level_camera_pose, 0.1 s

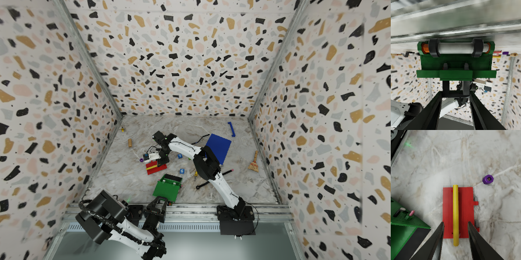R -211 814 401, -46 87 -19, -39 -1 92, 42. L -147 784 179, 22 30 93, -97 1 23, 47. Camera 872, 3 76 64, 100 -4 0
R447703350454587481461499592042 L463696295522530593403501523047

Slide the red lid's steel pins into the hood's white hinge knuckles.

R446708350454587481462500592042 L463696295523530593403501523003
